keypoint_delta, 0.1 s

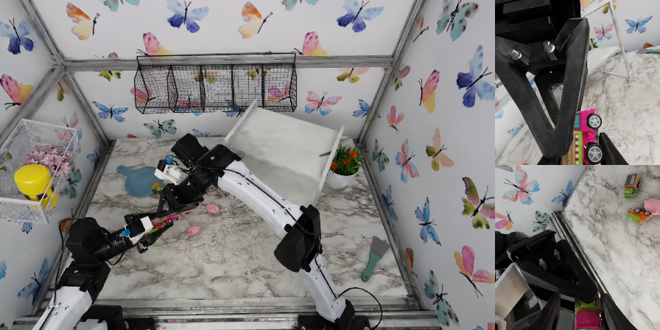R -217 634 360, -70 67 -26, 46 69 56, 38. L -223 656 348, 83 9 55, 46 44 -77, 32. Camera 893, 0 77 63, 100 0 0

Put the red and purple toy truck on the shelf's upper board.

R508502501507510500506503493 L500500500498498503502502496
